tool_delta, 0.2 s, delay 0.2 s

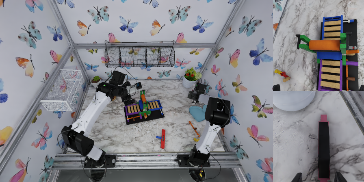R 511 842 630, 22 74 63, 93 3 -36, 41. L -23 594 451, 55 74 39, 27 28 -92, 94. Camera 881, 0 78 63, 100 0 0

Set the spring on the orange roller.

R514506499497506500499 L500500500500500500501
